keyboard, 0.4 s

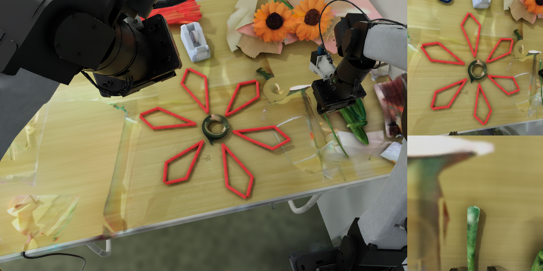R 314 687 430, 0 100 2, 96 0 28, 22. L -57 382 303, 20 84 50, 91 -34 22, 27. Camera 703, 3 89 46, 100 -3 0

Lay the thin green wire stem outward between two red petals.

R> d1 r1 w1 x2
